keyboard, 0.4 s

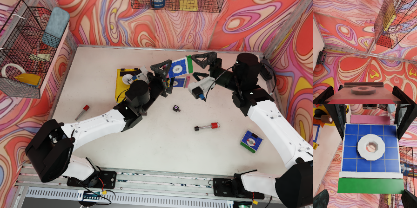R 141 542 455, -75 22 63, -23 -97 7, 91. L 51 555 448, 59 -5 80, -21 -97 9, 78. Camera 853, 0 88 48, 100 0 0

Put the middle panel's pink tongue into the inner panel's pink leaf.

R> x1 L> x42
